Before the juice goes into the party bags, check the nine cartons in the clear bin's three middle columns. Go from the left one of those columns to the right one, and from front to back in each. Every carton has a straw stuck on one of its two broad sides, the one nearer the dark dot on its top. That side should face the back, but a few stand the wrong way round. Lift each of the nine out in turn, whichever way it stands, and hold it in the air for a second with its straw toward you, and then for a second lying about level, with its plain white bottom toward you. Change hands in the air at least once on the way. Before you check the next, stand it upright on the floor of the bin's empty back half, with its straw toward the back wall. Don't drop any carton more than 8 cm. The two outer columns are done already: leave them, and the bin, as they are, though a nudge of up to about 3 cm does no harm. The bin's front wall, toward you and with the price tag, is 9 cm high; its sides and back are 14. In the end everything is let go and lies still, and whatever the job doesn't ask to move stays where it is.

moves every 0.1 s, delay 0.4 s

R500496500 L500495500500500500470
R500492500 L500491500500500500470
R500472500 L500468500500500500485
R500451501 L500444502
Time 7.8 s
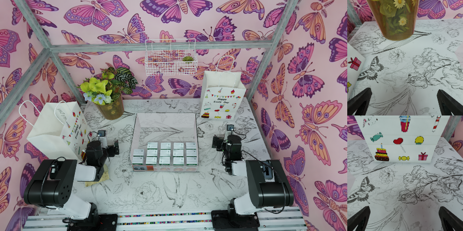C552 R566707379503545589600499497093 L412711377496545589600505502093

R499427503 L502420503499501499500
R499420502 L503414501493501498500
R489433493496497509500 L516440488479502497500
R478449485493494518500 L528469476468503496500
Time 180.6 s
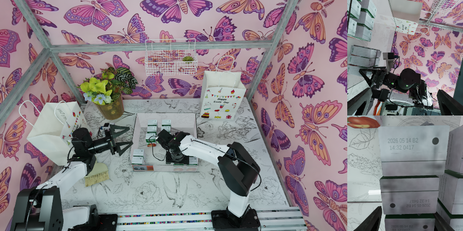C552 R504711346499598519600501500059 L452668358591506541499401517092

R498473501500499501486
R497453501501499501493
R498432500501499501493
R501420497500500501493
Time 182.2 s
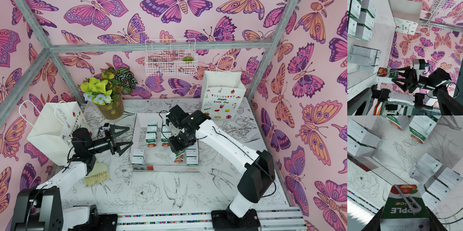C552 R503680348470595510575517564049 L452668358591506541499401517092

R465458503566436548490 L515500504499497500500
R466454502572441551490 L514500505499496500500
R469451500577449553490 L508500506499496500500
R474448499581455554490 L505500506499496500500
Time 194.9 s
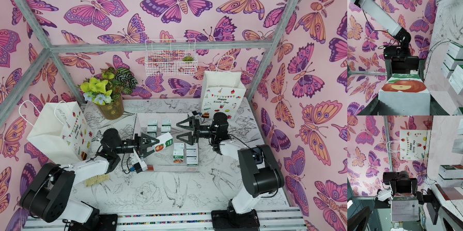C552 R503670363400499503499600500092 L485669344600502507499600499050

R497500498500500500495
R494500496500500500495
R484501487500500500492
R473502478500500500492
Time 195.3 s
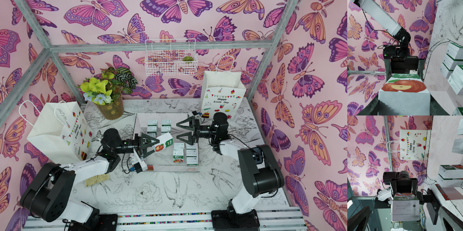C552 R503670363400499503499600500092 L485670345600502507498600498050

R467503472500500500492
R469498472501501500492
R481493483503503501492
R490492492503504501492
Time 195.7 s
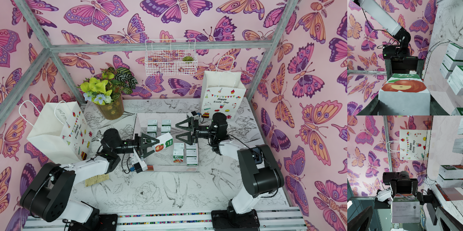C552 R500671361400499503499600499084 L485670344600502507498600496050

R498493498502504501492
R500494499502503501492
R500494497502502501492
R500495496502501501492
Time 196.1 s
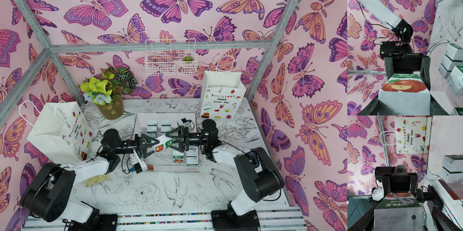C552 R491673353400501500501600498071 L485670344600502507498600496050

R500495496501501501492 L500498501
R500497496501501501492 L500498501
R500498496500500501492 L500498501
R500499497500499500492 L500498501
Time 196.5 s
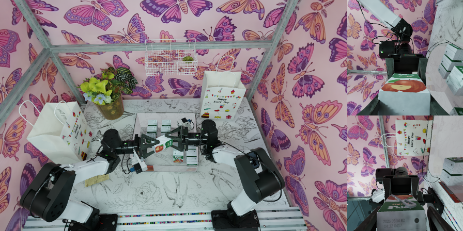C552 R490672353400500502500600499059 L485670344600502507498600496050

R500499498500499500492 L500498501
R500499498500499500495 L500498501
R500499498500499500506 L500498501
L500498501
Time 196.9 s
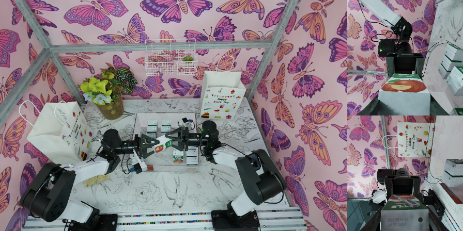C552 R491671353400500504500600500051 L485670344600502507498600496050

L500498501
L500498501
L500498501
L500498501
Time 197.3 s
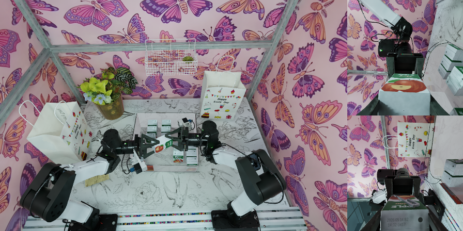C552 R491671353400500504500600500051 L485670344600502507498600496050

R500500499500499500490 L500498501501500500540
L499498501501500500540
L490500496500500501528
R500497501 L480505489497500502500
R500496503 L470508481496500502500
R500497503 L465513472494502503500
R503497513502502499490 L473514477492502503500
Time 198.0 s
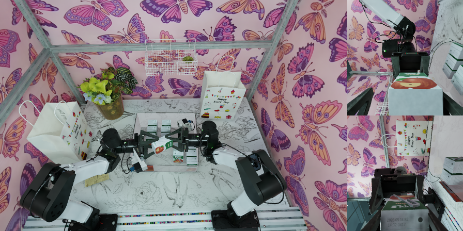C552 R491672352400500503500600498050 L485668345600500507500600500089

R506498522503504497490 L483514484490501503500
R512499542508510485490 L490516497477496501500
R518501559512516475490 L490519506463491500500
R524508570516522459490 L487520515443485495500
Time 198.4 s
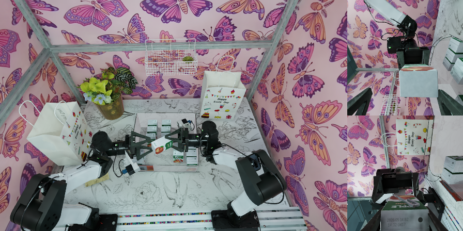C552 R490672352400500502500600499050 L476666342599499512501600504092

R529519572517526447490 L484519522428481491500
R533538570515526436490 L481520525417478485500
R539555570511527429490 L479522526411476480500
R541569563506525425490 L478524524410477474500
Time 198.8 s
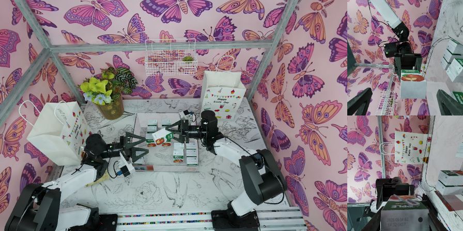C552 R492667364401511512512599509050 L472665342599499516502600492092

R542569555503523423490 L477526522410477470500
R540554540502519427490 L481528516411481467500
R540538528501517433490 L486527510414485464500
R536526512500513449490 L491525504416490461500
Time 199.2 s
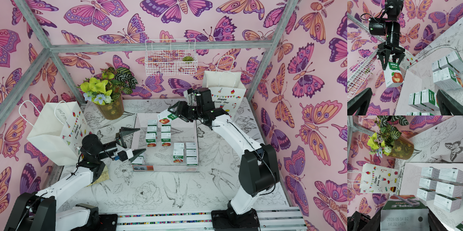C552 R498666389426550544562576519050 L467663349593500536524573437092

R532520504500510463490 L495523501418493460500
R529529499499507476490 L496522499420494459500
R523537501499505484490 L498520497421495458500
R516550502499504489490 L498519497422495458500
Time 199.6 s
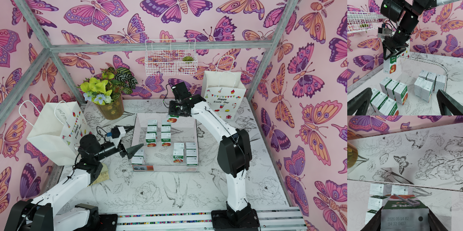C552 R501680402476581554597523509050 L462664354586504550550501414092

R511554503500503492490 L498518496423496459500
R507545509503503495490 L499518496431496463500
R505537515505502497490 L499518496439497468500
R504527520505502497490 L499517496455498478500
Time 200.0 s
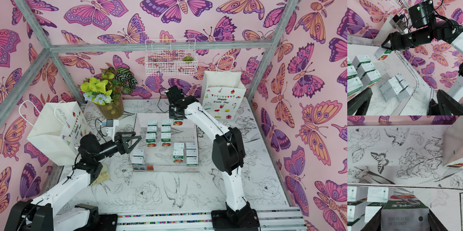C552 R507688401496585553600501504050 L461664356585504552539428442092

R505522521504502497490 L499517495467499485500
R506519517503502496490 L499517495478499492500
R507518513502502496490 L499517495485500496500
R508515510502503496490 L499517495489500499500
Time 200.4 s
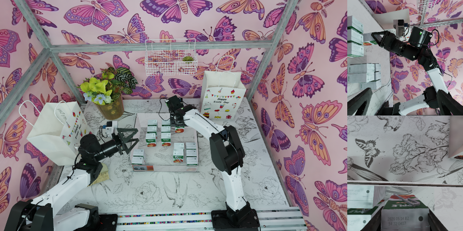C552 R507702400499585552600499504050 L461664356585504553508400494092

R509515508502503496490 L499517495491500500500
R510515506501503495490 L499517495492500500500
R511515505500503495490 L499515496494500501500
R511513505500503495490 L500510497496500501500
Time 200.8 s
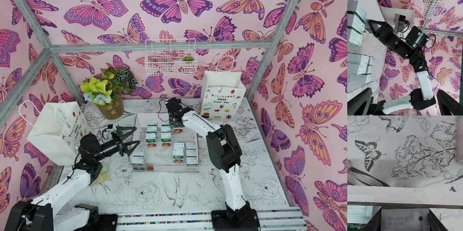C552 R506706403497584554600500505050 L461664356585504553498401510092

R512512504500503495490 L500504499
R512512504500503495490
R512512504500503495490
R511511503499503495490
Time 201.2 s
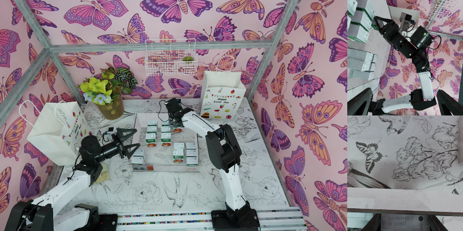C552 R505707404497584555600500505050 L460668355585507553498401517092

R509507502499502496490
R505503501
R502498500
R500497500
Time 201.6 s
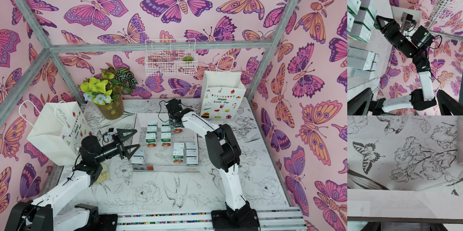C552 R506708404499584555600499504050 L460669355585508553498402518092

R499497499
R499498499
R499498500
R499497500
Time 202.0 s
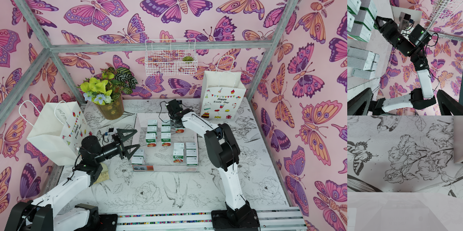C552 R508710405502584555600496503050 L460669355585508553498402518092

R499497500
R498497501
R498496501
R498497501
R498498501
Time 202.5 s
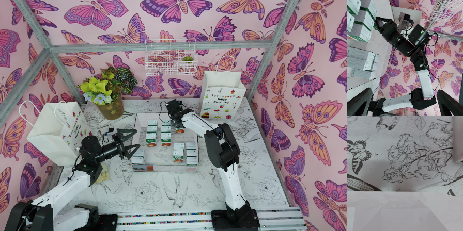C552 R509710404503584554600495503050 L460669355585508553498402518092

hold
hold
hold
hold
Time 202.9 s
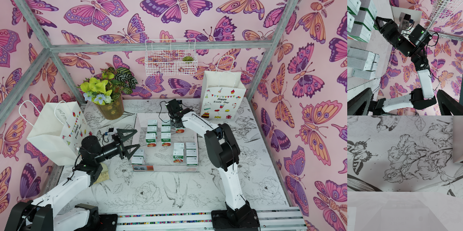C552 R508710405502584554600495503050 L460669355585508553498402518092

hold
R500500500501500500514
R500500500501500501514
R500500500500500501511
hold
R501494496
R501486496
R500470494
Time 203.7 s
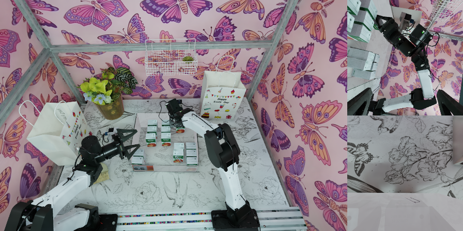C552 R508709405502583555600496503063 L460669355585508553498402518092

R501456492
R501452486
R502453481498500500500
R501469460493500501500
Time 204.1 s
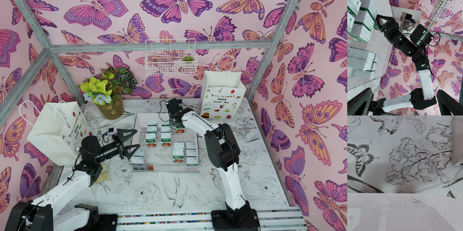C552 R508708406502583555600496503064 L460669355585508553498402518092

R498485440488500502500
R495500415482500504500
R493507401478500505500
R492514398477501506500
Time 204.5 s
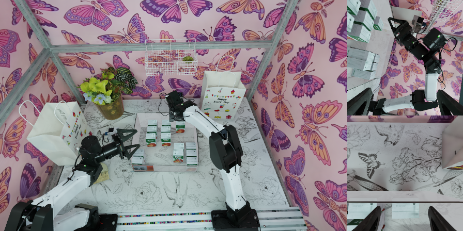C552 R508694405501583556600497502064 L460669355585508553498402518092

R493518400477502507500
R496530418480502506500
R499538435482503504500
R500536461487503502500
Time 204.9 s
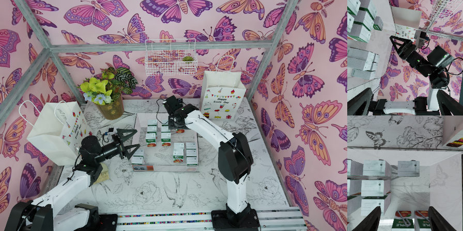C552 R506689383497588547600501504064 L460669355585508553498402518092

R499530478492503502500
R498517489496502503500
R498511491496501502500
R499507491496500501500
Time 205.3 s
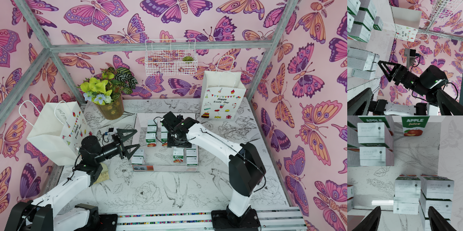C552 R505695360494594532600506503064 L460669355585508553498402518092

R499506491496500501500
R500506491496500500500
R500506491496500500500
R501506491497500500500
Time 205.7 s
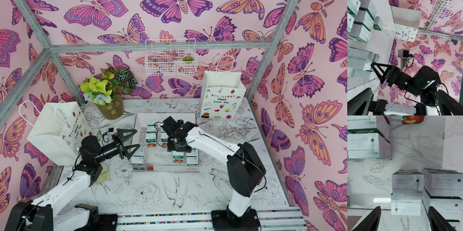C552 R505700358493595530600507501064 L460669355585508553498402518092

R502506492497499499500
R502504494
R501500498
hold
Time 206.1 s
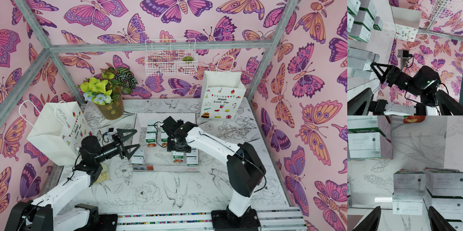C552 R504700358492595530600508500064 L460669355585508553498402518092

hold
hold
hold
hold
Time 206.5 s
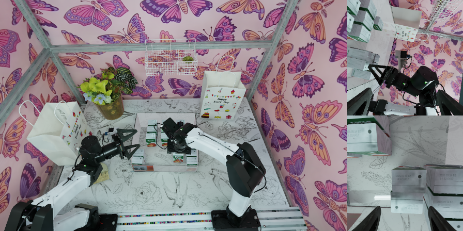C552 R505701356492596527600508500064 L460669355585508553498402518092

hold
hold
R500501500
R500503500499500499500
R501512500497500497500
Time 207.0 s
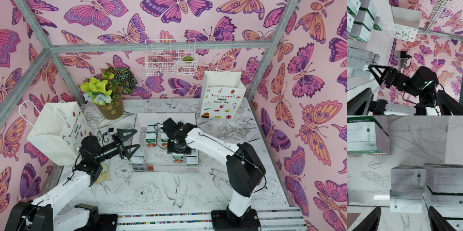C552 R505701356492596527600508500064 L460669355585508553498402518092

R501520499495500495500
R500528500494500494500
R499535501492500492500
R498530503494500494500
R496521505496500496500
R495510506
R495506507
R496506506
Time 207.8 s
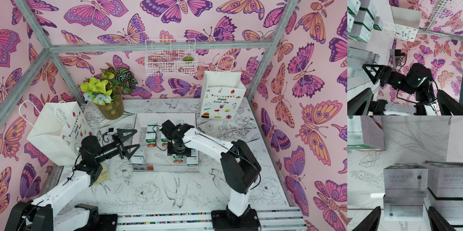C552 R505708355497598522600503500064 L460669355585508553498402518092

R497506505
R497506505
R497506505
R498505504
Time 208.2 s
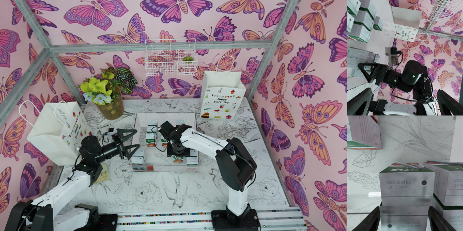C552 R505710355499598520600501500064 L460669355585508553498402518092

R499503503
hold
hold
hold
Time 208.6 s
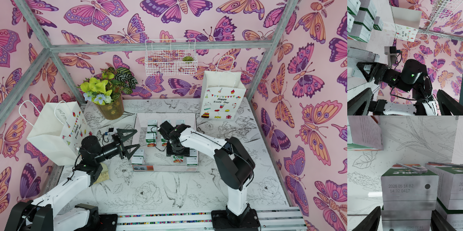C552 R504711356499598519600500500064 L460669355585508553498402518092

hold
hold
R501501500500500499493
R501501500500500499493
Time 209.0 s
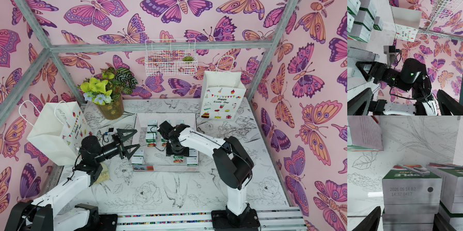C552 R504711356500598519600500500064 L460669355585508553498402518092

R501500500500500500486
R500500500500500500486
R499496500500500500486
R499492499500500501486
R499473496500500501486
R499453494500500501493
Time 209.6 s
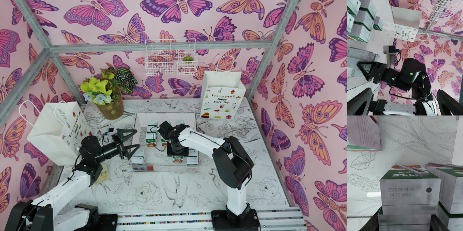C552 R505712356501598519600499500052 L460669355585508553498402518092

R498429491501500501493
R500415486501500501493
R502417479501501504490
R505425474501502506490
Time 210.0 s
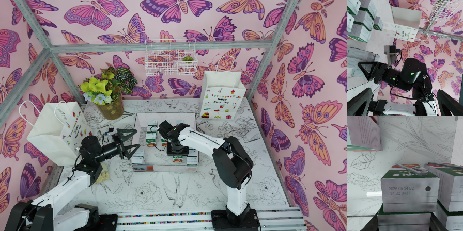C552 R504710356501598518600499500050 L460669355585508553498402518092

R502446475501504518490
R494463479501504530490
R484473486501505546490
R471475497502505558490
